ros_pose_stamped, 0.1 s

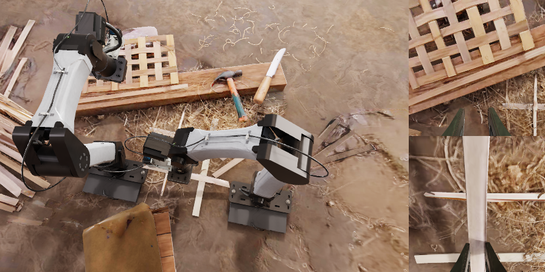R 18 26 54, 0 9 -100, 100 2 1, 18. L 248 271 199, 40 0 -92, 0 -100 0, 29. Camera -203 -81 872, 41 7 -91, 20 -98 2
right_pose: {position: {x: 0.0185, y: 0.0262, z: 0.0536}, orientation: {x: -0.701, y: -0.712, z: -0.035, w: 0.031}}
right_gripper: {position: 0.0183}
left_pose: {position: {x: 0.2481, y: 0.2709, z: 0.1987}, orientation: {x: 0.979, y: 0.001, z: 0.206, w: 0.001}}
left_gripper: {position: 0.0286}

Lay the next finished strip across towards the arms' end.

right_pose: {position: {x: 0.0178, y: 0.0275, z: 0.0435}, orientation: {x: -0.708, y: -0.705, z: -0.031, w: 0.032}}
right_gripper: {position: 0.0000}
left_pose: {position: {x: 0.2480, y: 0.2708, z: 0.1985}, orientation: {x: 0.979, y: 0.002, z: 0.206, w: 0.000}}
left_gripper: {position: 0.0290}
